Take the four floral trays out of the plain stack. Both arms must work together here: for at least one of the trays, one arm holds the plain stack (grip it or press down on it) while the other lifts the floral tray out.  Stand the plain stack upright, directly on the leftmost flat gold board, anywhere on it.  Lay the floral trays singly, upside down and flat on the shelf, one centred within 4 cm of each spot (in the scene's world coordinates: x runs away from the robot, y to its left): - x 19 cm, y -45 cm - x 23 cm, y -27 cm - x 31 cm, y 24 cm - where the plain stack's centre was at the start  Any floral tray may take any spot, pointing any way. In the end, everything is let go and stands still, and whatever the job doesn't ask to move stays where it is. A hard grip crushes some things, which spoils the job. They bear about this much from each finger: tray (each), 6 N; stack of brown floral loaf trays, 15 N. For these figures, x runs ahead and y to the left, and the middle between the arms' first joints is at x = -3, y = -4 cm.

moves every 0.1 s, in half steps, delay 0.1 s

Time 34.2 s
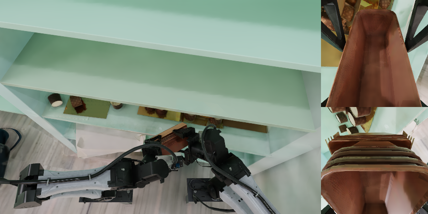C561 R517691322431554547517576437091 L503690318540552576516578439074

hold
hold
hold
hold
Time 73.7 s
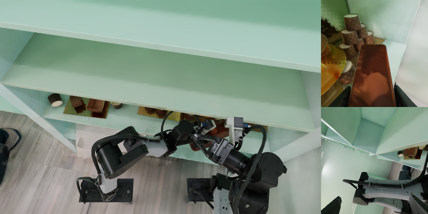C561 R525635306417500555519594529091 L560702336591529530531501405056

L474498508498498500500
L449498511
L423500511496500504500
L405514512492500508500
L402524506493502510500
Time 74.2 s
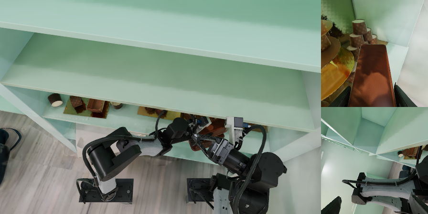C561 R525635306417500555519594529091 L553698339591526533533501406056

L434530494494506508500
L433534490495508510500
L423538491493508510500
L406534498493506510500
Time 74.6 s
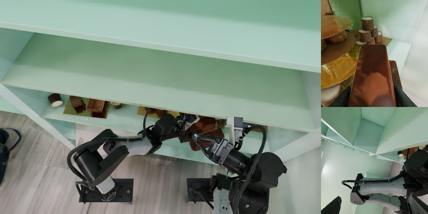C561 R525635306417500555519594529091 L541697342590528533535500406056

L431530492494506508500
L435534488495508510500
L425540486493508510500
L407540494493506510500
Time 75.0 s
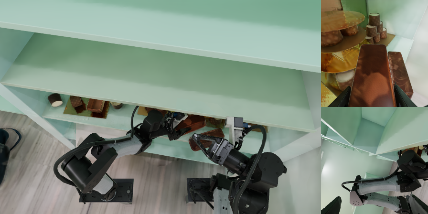C561 R525635306417500555519594529091 L530697345589530534536499407056

L435534486494508508500
L439536482496510508500
L429542482494508508500
L411546487492506508500
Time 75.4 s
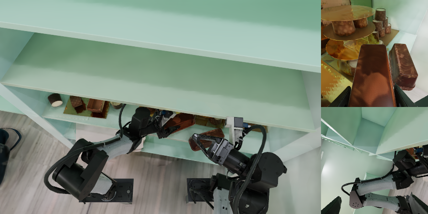C561 R525635306417500555519594529091 L518698347588532535538499407056

L437538482494508506500
L441536480496510506500
L433538478494508506500
L417542483494506506500
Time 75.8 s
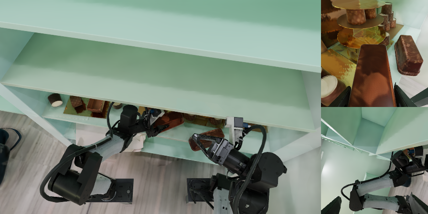C561 R525635306417500555519594529091 L506700349586535537540499408056

L443534479496508502500
L445532477498510502500
L436536476496508500500
L421536481496504500500
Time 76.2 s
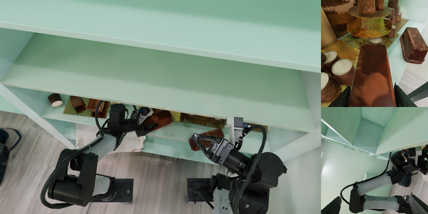C561 R525635306417500555519594529091 L494703351584537539543499410056

L449528477498508500500
L451524477502508498500
L441520482502506498500
L423522487502502496500
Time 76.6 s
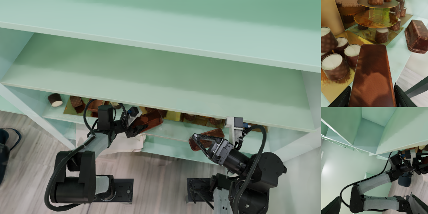C561 R525635306417500555519594529091 L482706350582539541546497411056

L449512491506506496500
L452508495510506495500
L443510493508502494500
L426514496508498494500
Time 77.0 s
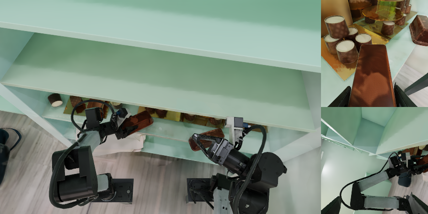C561 R525635306417500555519594529091 L470708350581540544549496413056

L450510495510502493500
L450508495514502495500
L443510493512498493500
L426514494511494491500
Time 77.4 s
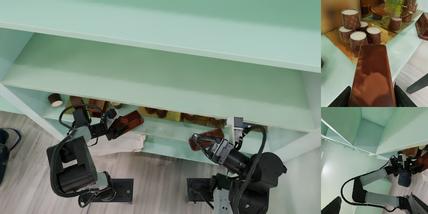C561 R525635306417500555519594529091 L461710350579539547553496415056

L450510495514498493500
L452510499518500495500
L452510499514498493500
L448516501511494491500
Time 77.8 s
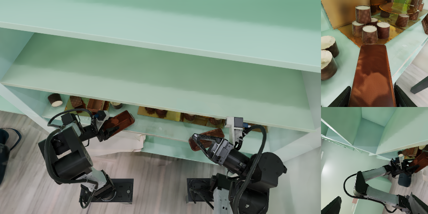C561 R525635306417500555519594529091 L448712350576538553558497418056

L462512500512496493500
L476514503510498491500
L482516507507498490500
L489518509505498488500
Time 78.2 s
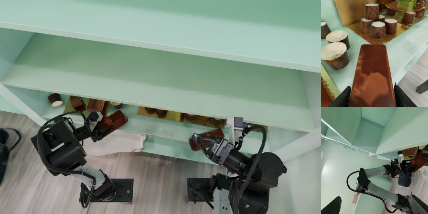C561 R525635306417500555519594529091 L441714352575536556560500420056

L490516507503498488500
L494512506503498488500
L496512506501498490500
L500514506501498488500
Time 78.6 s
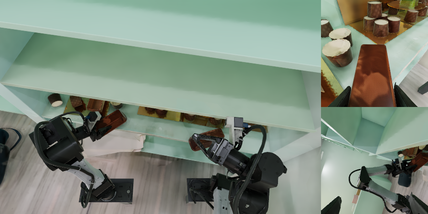C561 R525635306417500555519594529091 L439716353575535556560501420056

L500516508499498488500
L504516506497498486500
L508510502495498484500
L508508498495498484500
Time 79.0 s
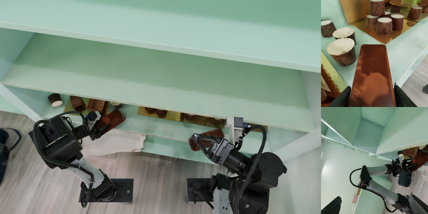C561 R525635306417500555519594529091 L437718355574535558560505420056

L508508496495498484500
L510508495495500484500
L510506495495500484500
L510506495497500484500
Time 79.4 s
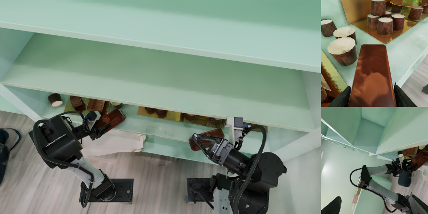C561 R525635306417500555519594529091 L437718356574535558561503421056

L508504496497500488500
L508500496500500492500
L504500498
L504500498
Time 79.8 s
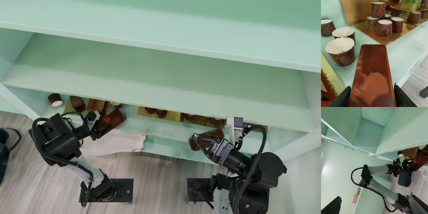C561 R525635306417500555519594529091 L438718355575532558561500421056

L502502496
L502504496
L502504496
L502504498
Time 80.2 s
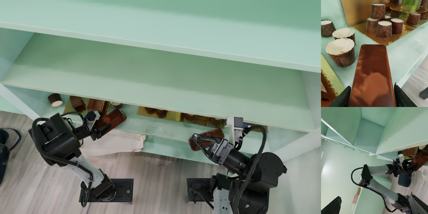C561 R525635306417500555519594529091 L438718355576531558561499421056

L502504498
L502502498
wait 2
L502506498
L502510498
L504514498
L502518500
L502514500
L502512500
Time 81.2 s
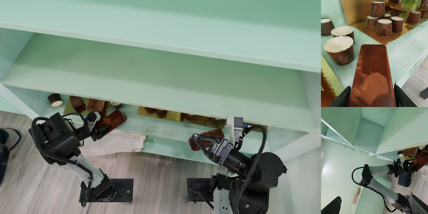C561 R525635306417500555519594529091 L438720355575531558561500421056

L504512500
L504512498
L504510498
L504510498494500498500
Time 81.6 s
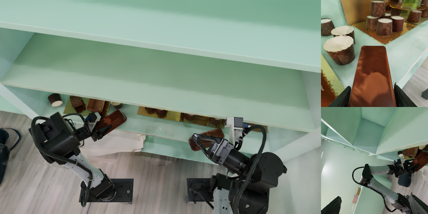C561 R525635306417500555519594529091 L438721355575530558561501421056

L504508498494500498500
L504508498494500500500
L504510498494500500500
L504508498494500500500
L504508496494500500500
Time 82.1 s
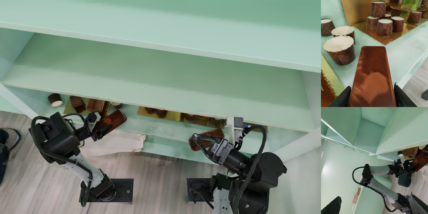C561 R525635306417500555519594529091 L438721356575530559561500421056

L502508496
L502508496
L502508496
L502508496
L502508498
L502508500
L500506502
L500504504
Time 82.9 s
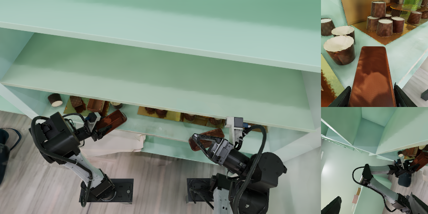C561 R525635306417500555519594529091 L438721356575530559561500421056

L498504508
L499502510
L497502512
L495502510
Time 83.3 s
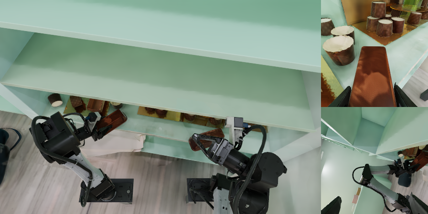C561 R525635306417500555519594529091 L438721356576529558561499421056

L495502510
L493502510
L493502510
L493502510
L493502510
L493502510
L493502510
L493502510
L492502508
L492502508
L492502508
L492502508
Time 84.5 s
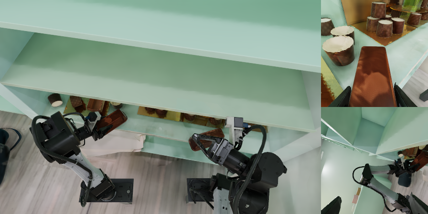C561 R525635306417500555519594529091 L439721356576529558561498421056

L491502511
L489502515
L487502517
L485502517
L485502515
L485502513500498506500
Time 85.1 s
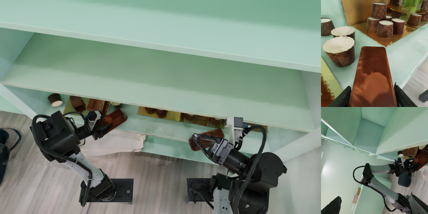C561 R525635306417500555519594529091 L439721357577528558561497421056

L485502511500498506500
L485502509500498506500
L485502509500500506500
L485502509500500506500
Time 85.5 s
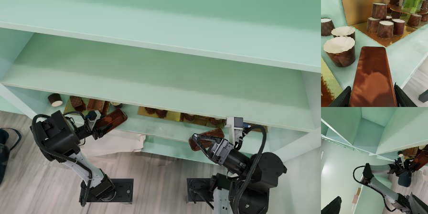C561 R525635306417500555519594529091 L439721357577528557561496421056

L487502509502500508500
L487502509505500510500
L486502507505500510500
L486502507505500510500
L486504507504500508500
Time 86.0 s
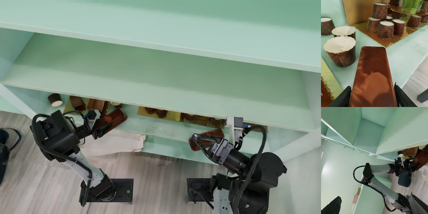C561 R525635306417500555519594529091 L438721358577528557561495421056

L488502507504498508500
L490502505502498506500
L494502502
L496502500
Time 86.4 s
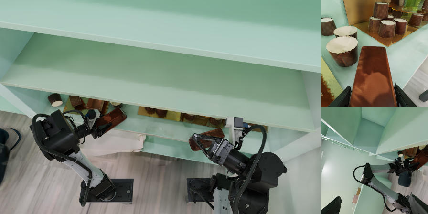C561 R525635306417500555519594529091 L438721359577529557561497421056

hold
L496502500
L496502500
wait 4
L500502498
L504502496498502502500
L504502496498502502517
L504502496498502502517
L502492500502500498510
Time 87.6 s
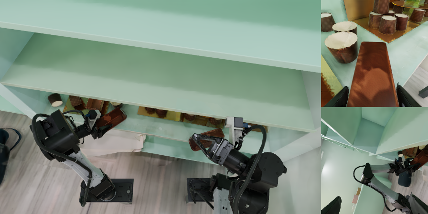C561 R525635306417500555519594529091 L437723358575534556561497421068

L506474504510500491500
L508468504511500487500
L510464505513500485500
L510448505513500485500
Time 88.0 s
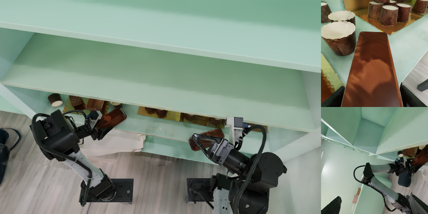C561 R525635306417500555519594529091 L436726358574539555561496421073

L510434503513500487500
L510416503513500491500
L506400508516500495500
L533410508514506497500
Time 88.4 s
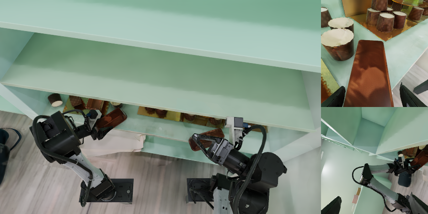C561 R525635306417500555519594529091 L438720356575537555561493421073

L560426506512510499500
L558448502508508496500
L570466490498508492500
L577482485492508492500
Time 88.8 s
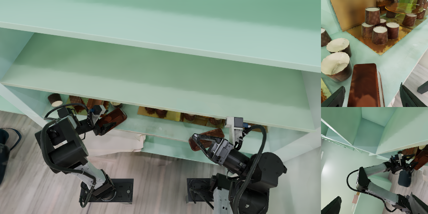C561 R525635306417500555519594529091 L444711358577537553556501417073

L593484482492510494500
L597484480490510493500
L595486476486508493500
L595490474482508493500
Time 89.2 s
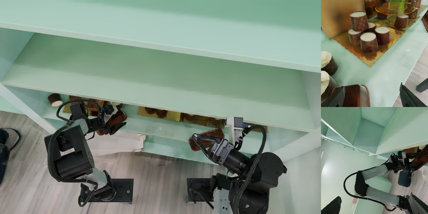C561 R525635306417500555519594529091 L458710357579539547549505413073

L593490474484506493500
L591492474484506493500
L590494471482504493500
L588496471484504495500
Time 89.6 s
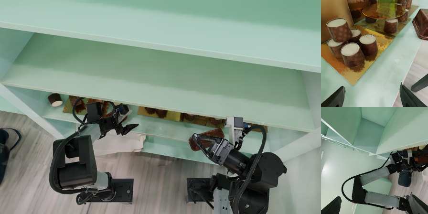C561 R525635306417500555519594529091 L474709355582541541543504410073

L588496471484504495500
L584498471484502497500
L584500471486502497500
L582498471488500497500
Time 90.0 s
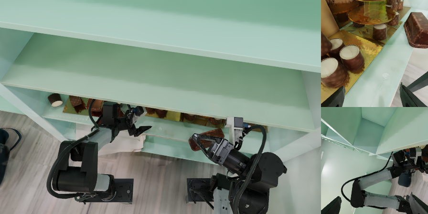C561 R525635306417500555519594529091 L489708352583543535538502407073

L580500469488500497500
L578502469488500499500
L578504469488500499500
L578506471488498499500
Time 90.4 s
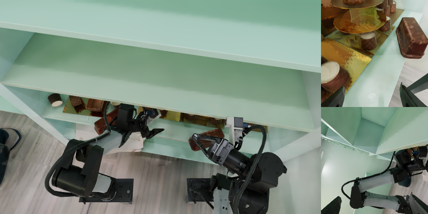C561 R525635306417500555519594529091 L504707349584544531534502406073

L578508471488498499500
L579510473490496499500
L579504477492496498500
L581500481494496496500
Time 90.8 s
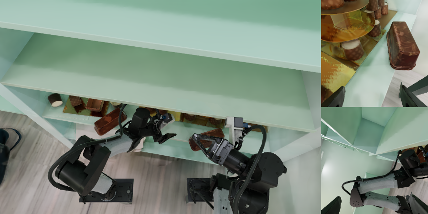C561 R525635306417500555519594529091 L518709343585545528531501405073

L583494485496496496500
L583492485498496494500
L583492483498496494500
L577494481498496494500
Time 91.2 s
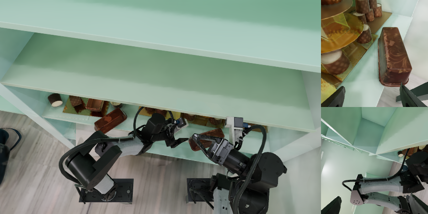C561 R525635306417500555519594529091 L531710339585545527530501405073

L569492484496496494500
L557492489498496494500
L538490496498496494500
L532490496498498496500
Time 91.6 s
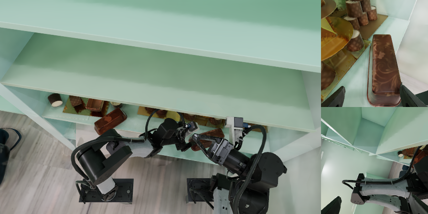C561 R525635306417500555519594529091 L541711335585545527530501405073

L532490494
L536488492
L531492490
L528494492498500494500
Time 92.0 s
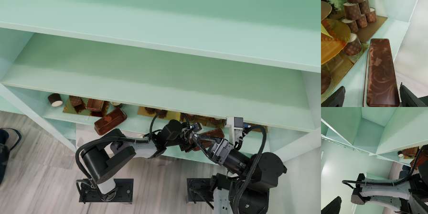C561 R525635306417500555519594529091 L545710335585544528531501405073

L526494492498500494500
L525494490
L527490490
L524486495498502494500
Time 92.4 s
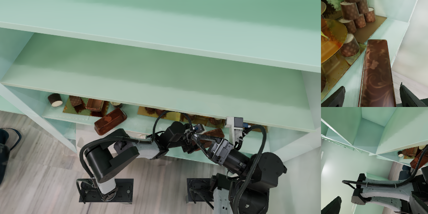C561 R525635306417500555519594529091 L548711334585544528531501405073

L518488497498500494500
L514488497
L512490497
L512490495
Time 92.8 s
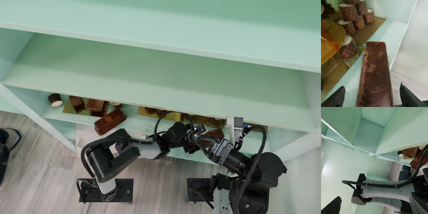C561 R525635306417500555519594529091 L549711333585544528531501405073

L512490495
L510492495
L506494498
hold
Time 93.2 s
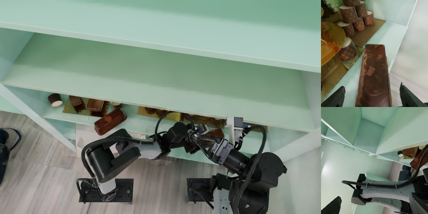C561 R525635306417500555519594529091 L550710333586543528531500405073

hold
hold
hold
L508508500502502498500
L516516501502502494500
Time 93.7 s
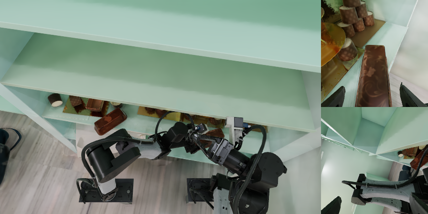C561 R525635306417500555519594529091 L551710333586542528532500405073

L520528501502502494500
L518532501500502496500
L516528501500502496500
L514520501
